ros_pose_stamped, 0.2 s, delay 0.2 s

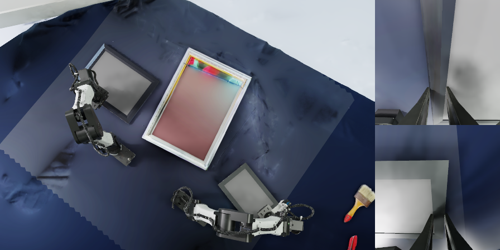R 178 -523 27, 1 3 -100, -25 -97 -3, 20. L 139 428 23, 0 -1 -100, 100 4 0, 29. Camera 116 -121 1474, 13 10 -99, 60 -80 0
right_pose: {position: {x: 0.1783, y: -0.5228, z: 0.0269}, orientation: {x: -0.992, y: 0.127, z: -0.002, w: 0.013}}
right_gripper: {position: 0.0197}
left_pose: {position: {x: 0.1390, y: 0.4278, z: 0.0229}, orientation: {x: 0.693, y: 0.721, z: -0.002, w: 0.004}}
left_gripper: {position: 0.0293}

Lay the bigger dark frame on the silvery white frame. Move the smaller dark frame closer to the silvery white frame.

right_pose: {position: {x: 0.1775, y: -0.5240, z: 0.0411}, orientation: {x: -0.991, y: 0.130, z: 0.002, w: 0.008}}
right_gripper: {position: 0.0002}
left_pose: {position: {x: 0.1397, y: 0.4319, z: 0.0497}, orientation: {x: 0.693, y: 0.721, z: -0.006, w: 0.001}}
left_gripper: {position: 0.0000}
